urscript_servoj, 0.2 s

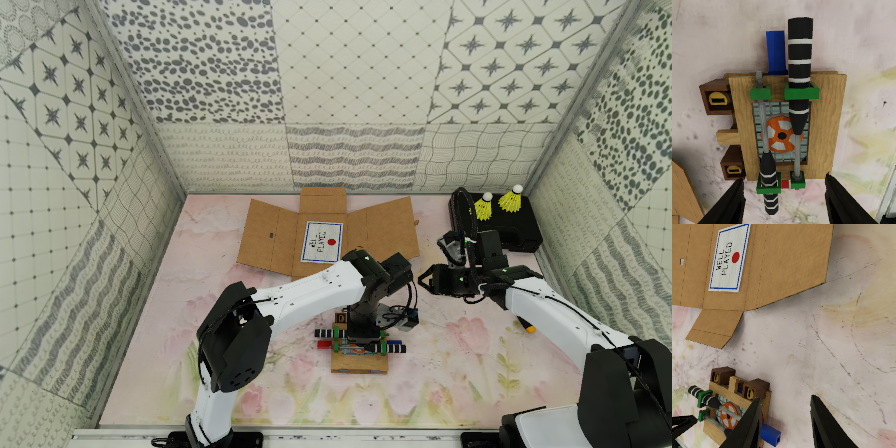R joints 12 81 51 -24 -24 18, 334 -166 132, 43 51 -75, 15 -86 -50, 35. L joints -55 113 95 -70 0 36, 220 -6 105, -1 -2 -100, -100 2 1, 56. Camera -109 49 882, 64 1 -77, 0 -100 0
servoj([0.2107, 1.4078, 0.8928, -0.4230, -0.4274, 0.3122]) # right
rq_move(158) # right
servoj([-0.9562, 1.9765, 1.6538, -1.2240, -0.0003, 0.6366]) # left
rq_move(98) # left

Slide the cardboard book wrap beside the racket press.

servoj([0.1957, 1.4446, 0.9270, -0.2619, -0.2835, 0.7508]) # right
rq_move(156) # right
servoj([-0.9562, 1.9776, 1.6736, -1.2535, -0.0205, 0.6239]) # left
